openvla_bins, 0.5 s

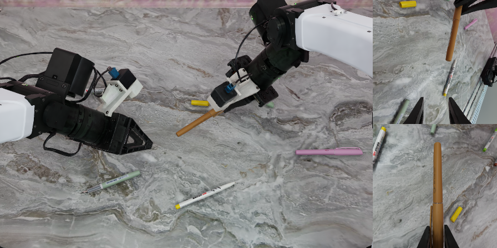R 80 -39 776, -56 52 64, -58 -80 15, 16. L -85 35 720, 73 30 62, 63 7 -77, 31. Camera 724, -1 -54 -84

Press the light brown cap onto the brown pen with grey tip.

177 119 133 115 149 148 0 125 133 127 132 90 102 196
